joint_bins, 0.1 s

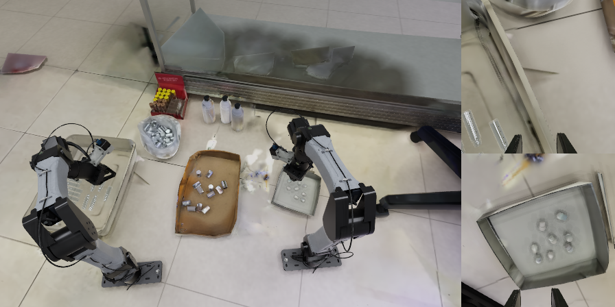R joints 5 88 74 -77 0 -40, 259 -285 147, -1 0 -100, 72 -70 -1, 26. L joints 26 94 78 -66 29 57, 323 379 165, 33 -38 -87, -57 -81 14, 29. Camera -143 -40 989, 52 -2 -85, -8 -100 -2

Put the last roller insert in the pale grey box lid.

128 128 128 128 128 128 74 128 128 128 128 128 128 80
